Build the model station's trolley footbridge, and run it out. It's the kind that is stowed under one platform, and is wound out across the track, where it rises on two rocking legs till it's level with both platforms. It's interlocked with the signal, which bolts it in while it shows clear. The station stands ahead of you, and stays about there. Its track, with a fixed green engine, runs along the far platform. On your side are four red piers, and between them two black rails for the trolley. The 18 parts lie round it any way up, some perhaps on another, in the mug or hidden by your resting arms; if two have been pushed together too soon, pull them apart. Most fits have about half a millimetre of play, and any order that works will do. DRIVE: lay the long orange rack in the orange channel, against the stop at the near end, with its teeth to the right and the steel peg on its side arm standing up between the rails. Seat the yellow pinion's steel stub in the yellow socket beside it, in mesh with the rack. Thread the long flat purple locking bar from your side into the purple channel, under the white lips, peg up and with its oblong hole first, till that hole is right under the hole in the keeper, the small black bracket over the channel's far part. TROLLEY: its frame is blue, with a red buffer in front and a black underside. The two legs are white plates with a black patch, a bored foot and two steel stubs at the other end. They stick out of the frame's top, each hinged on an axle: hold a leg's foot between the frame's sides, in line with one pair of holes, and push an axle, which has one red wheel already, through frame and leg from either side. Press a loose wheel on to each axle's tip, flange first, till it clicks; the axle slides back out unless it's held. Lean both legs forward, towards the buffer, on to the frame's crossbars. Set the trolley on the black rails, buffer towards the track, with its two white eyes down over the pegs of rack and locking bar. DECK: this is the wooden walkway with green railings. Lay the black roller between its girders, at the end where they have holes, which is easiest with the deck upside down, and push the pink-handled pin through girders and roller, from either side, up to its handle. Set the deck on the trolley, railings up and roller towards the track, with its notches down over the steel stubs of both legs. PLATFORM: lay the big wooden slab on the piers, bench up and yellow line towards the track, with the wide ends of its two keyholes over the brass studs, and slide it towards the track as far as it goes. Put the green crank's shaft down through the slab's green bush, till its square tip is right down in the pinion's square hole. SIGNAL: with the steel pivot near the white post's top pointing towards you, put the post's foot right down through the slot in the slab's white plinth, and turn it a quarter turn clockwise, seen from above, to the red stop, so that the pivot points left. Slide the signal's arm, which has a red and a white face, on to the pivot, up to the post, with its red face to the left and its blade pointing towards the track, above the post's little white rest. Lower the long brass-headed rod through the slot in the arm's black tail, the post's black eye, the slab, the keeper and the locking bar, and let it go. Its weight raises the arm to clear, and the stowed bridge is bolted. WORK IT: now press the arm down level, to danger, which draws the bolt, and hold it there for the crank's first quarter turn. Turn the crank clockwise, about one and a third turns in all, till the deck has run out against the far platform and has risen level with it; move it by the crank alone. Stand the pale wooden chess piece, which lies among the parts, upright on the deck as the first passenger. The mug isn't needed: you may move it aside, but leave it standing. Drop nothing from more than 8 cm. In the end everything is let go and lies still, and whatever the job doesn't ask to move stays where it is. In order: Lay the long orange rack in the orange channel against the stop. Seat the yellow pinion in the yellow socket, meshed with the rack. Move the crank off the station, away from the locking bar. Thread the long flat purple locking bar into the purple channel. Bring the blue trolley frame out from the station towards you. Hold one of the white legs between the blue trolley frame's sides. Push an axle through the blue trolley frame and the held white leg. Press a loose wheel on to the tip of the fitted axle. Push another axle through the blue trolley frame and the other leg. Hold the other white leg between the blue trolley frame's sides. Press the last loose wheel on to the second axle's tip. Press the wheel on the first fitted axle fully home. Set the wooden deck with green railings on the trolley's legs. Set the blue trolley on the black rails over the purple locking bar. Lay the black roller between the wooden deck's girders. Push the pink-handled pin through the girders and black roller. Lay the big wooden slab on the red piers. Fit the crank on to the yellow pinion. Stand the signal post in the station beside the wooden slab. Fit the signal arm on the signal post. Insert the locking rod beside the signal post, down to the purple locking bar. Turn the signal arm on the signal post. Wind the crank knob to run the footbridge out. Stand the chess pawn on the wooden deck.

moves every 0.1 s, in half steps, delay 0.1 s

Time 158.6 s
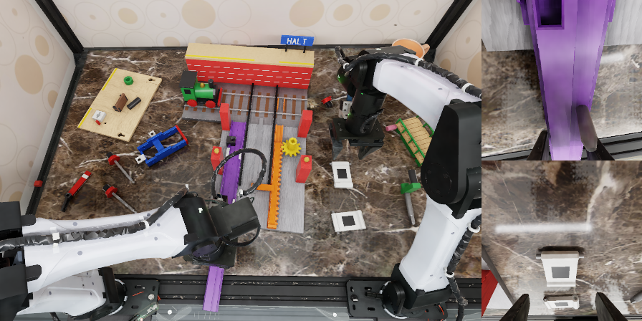C564 R563661330499596471600500497061 L483671273505599490599494486034

L509496550516496500500
L509496553517496498500
L510496557518494500500
L511496559520494499500
L511496565523494499500
